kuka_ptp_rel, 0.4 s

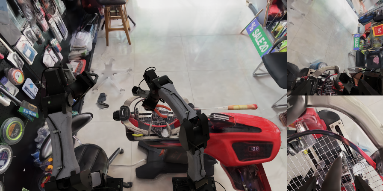R joints 26 116 110 -71 -8 -38, 386 -13 1090, 13 23 -96, 90 -43 2, 57. L joints 14 80 98 -54 31 -35, 375 239 1321, 80 -33 -51, 18 -68 71, 69. Camera -90 4 1902, 55 1 -83, -1 -100 -2

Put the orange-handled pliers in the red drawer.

R: PTP_REL {A1 0.00, A2 0.37, A3 2.58, A4 -0.86, A5 0.03, A6 -1.57}
R: GRIP(53.2)
L: GRIP(69.3)
